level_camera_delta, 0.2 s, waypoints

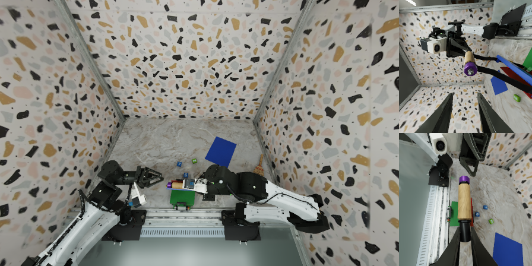R -2 597 206, -71 67 21, 4 -26 96, 18. L -148 588 240, 100 1 3, -1 100 3, 43. Camera 872, 3 76 64, 100 -4 0

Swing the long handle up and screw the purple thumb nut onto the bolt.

R500501500500500500528 L499501500500500500501
